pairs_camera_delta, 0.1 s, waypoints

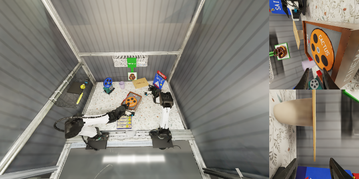R 193 -31 1041, -44 -65 62, -2 -68 -74, 59. L -71 173 841, 43 -33 84, -20 87 44, 24. Camera 901, -2 -63 -78

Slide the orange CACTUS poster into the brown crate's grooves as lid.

R: position x=-6 y=-2 z=+7 rotation rx=-1.1 ry=+0.0 rz=+0.0 grip=+1 | L: position x=-1 y=+1 z=+0 rotation rx=+0.3 ry=+0.4 rz=+0.2 grip=-1
